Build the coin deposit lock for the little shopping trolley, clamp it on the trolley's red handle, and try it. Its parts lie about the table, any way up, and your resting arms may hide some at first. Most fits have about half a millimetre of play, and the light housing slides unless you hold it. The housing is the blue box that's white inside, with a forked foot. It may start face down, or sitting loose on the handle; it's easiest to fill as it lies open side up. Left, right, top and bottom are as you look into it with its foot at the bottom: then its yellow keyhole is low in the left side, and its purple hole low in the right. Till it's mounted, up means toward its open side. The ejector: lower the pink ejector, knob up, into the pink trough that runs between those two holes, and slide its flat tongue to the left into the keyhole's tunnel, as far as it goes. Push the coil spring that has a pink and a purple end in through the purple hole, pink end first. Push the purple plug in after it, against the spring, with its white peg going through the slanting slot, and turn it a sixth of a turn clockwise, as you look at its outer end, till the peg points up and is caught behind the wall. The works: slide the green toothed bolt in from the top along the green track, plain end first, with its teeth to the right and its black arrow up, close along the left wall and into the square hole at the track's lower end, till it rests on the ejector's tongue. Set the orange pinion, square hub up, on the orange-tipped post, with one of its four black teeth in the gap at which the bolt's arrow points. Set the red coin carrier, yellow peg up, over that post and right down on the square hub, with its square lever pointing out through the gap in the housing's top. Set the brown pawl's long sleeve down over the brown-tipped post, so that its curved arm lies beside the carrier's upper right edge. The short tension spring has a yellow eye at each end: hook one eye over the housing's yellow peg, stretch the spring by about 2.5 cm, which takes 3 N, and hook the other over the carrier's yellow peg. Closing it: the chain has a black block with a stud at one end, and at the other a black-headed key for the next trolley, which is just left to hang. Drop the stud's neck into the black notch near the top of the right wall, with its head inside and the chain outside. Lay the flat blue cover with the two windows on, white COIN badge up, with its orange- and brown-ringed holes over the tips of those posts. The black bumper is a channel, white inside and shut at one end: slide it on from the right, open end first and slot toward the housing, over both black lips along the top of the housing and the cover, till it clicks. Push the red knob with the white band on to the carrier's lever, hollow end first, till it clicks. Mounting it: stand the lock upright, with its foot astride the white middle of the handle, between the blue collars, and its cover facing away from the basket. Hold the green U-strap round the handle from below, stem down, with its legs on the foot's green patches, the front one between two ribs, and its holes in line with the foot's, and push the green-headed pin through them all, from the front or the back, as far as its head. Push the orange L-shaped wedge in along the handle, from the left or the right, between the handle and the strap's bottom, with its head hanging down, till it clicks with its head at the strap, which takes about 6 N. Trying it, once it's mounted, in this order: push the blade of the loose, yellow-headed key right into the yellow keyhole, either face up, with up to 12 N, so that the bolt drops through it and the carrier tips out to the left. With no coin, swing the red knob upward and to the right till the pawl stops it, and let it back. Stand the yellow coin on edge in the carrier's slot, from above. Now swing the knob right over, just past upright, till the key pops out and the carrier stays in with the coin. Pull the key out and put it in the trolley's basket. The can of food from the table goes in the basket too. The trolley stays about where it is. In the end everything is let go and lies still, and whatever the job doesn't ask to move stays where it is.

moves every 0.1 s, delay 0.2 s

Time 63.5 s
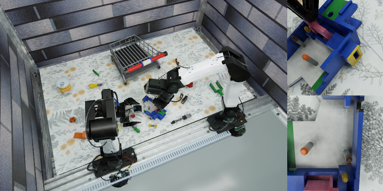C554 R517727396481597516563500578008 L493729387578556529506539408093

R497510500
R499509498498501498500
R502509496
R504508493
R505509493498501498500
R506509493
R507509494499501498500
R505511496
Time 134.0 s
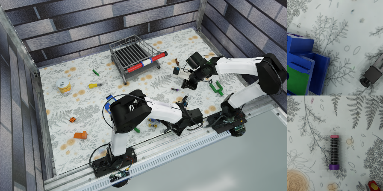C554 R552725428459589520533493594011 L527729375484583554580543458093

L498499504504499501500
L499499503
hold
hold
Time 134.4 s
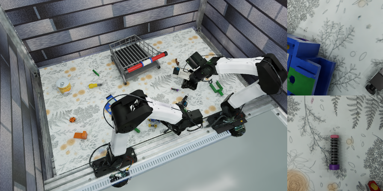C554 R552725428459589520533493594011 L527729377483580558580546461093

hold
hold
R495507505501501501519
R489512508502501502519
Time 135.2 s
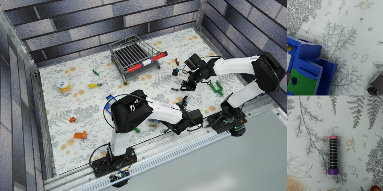C554 R551729429460589521534493594030 L527729377482579558580546461093

R489510506
R491508505
R493507503
R494508502500500500500
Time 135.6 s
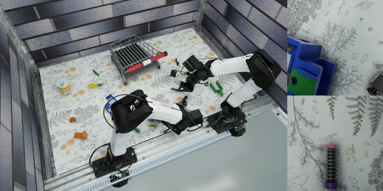C554 R549733430459589521534493594030 L527729377482579558580546461093

R494510501
R494510502
R495506502
R495503502
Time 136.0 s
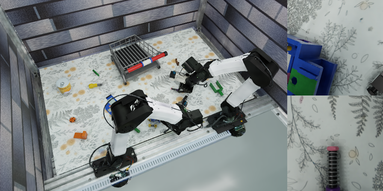C554 R549735430460589521534494594030 L527729377482579558580546461093

R496501502
R496501502
R496501502
R496501502
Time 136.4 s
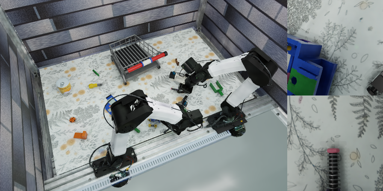C554 R549736430460589521534494594030 L527729377483579558580546461093

R497501501
R498501501
R498500501
hold
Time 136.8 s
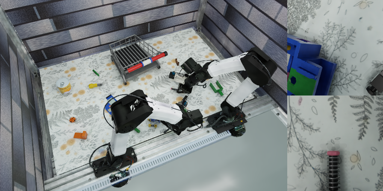C554 R548736430459589521534493594030 L527729377483580558580546461093

hold
hold
hold
R500499500499500500478
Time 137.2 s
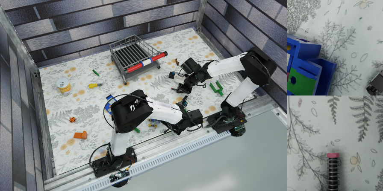C554 R548736430459589521534493594030 L527729377483580558580546461093

R500499500499499500478
R500499500500500500489
hold
hold
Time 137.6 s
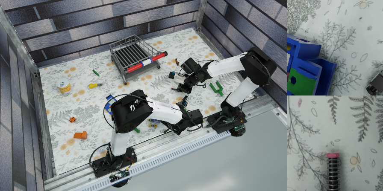C554 R548736430459589521534493594012 L527729377483580558580546461093

hold
R500499500500499500505
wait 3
R499482499499498499500
R498465498499496499500
R494468493499489498500
R493481486499481498500
R495501478496476495500
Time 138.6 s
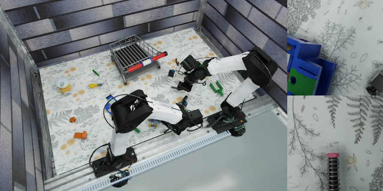C554 R546728432459588521532492594012 L527729377483580558580546461093

R494508474495473494500
R490506477496471496500
R488503478497470498500
R487502478497470499500
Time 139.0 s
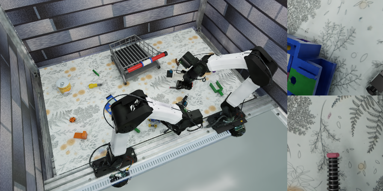C554 R544728427460591509510494599012 L527729377483580558580546461093

R488502477497470500500
R488502477496470501500
R489502476496470501500
R489502476495470502500
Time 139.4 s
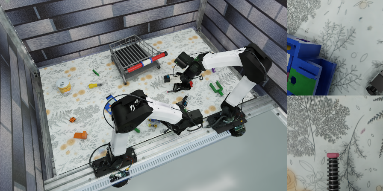C554 R540729422461592496482496598012 L527729377483580558580546461093

R489502475495470503500
R490502474495470504500
R490501474494470504500
R490500473494470505500
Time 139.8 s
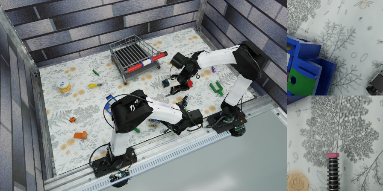C554 R536730417462591484456498590012 L527729377483580558580546461093

R490500474494471506500
R495500478494479505500
R497504481495486503500
R498507484495491502500
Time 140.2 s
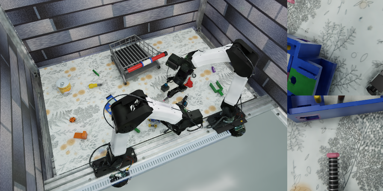C554 R532730413464589472434497575012 L527729377483580558580546461093

R497509486496494501500
R498510487496496500500
R498510488496497500500
R498511488496497500500
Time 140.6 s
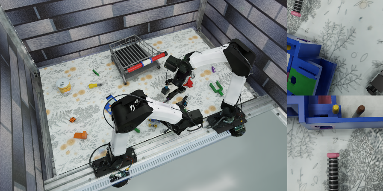C554 R532731410465588469430497571012 L527729377483580558580546461093

R499513488496497500500
R501511488495498500500
R503509489495498500500
R504506490496499499500
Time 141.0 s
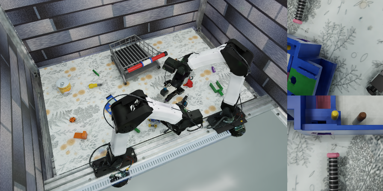C554 R530733409465588468429497570012 L527729377483580558580546461093

R504506491496499499500
R505506490496499499500
R505506490496499499500
R504505491496499499500
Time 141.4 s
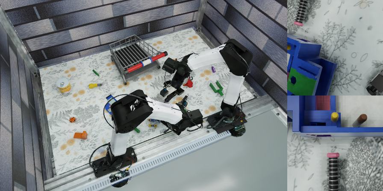C554 R530734409464588468428497570012 L527729377483580558580546461093

R502502495497499499500
R501501498
R500500499
hold
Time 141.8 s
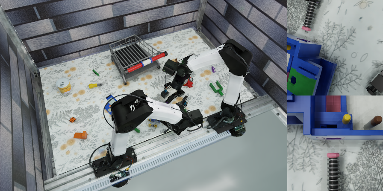C554 R531735407465587464428500569012 L527729377483580558580546461093

hold
R497499499
R495499497500501501500
R493499495
R494499496
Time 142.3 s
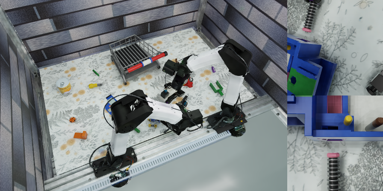C554 R530735406466587464427500569012 L527729377483580558580546461093

R497500498
hold
hold
hold
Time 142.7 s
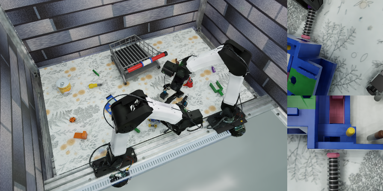C554 R529735405465586464427499568012 L527729377483580558580546461093

hold
R498499502
R495498503
R494498502
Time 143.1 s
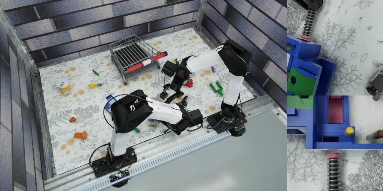C554 R529735405465586464428500569012 L527729377483580558580546461093

R493498501
R494498501
R495499502500499499500
R494498504
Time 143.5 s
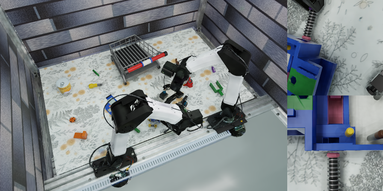C554 R529736405466586463428501570012 L527729377483580558580546461093

R493497505500500500500
R496496502501500501500
R500496500502501502500
R501497498
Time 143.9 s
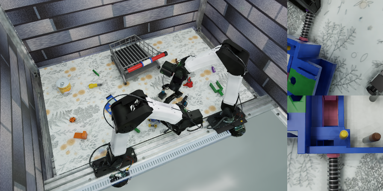C554 R528736405466586463428501570012 L527729377483580558580546461093

R503497497
R499498499
R496498502501499500500
R495498503
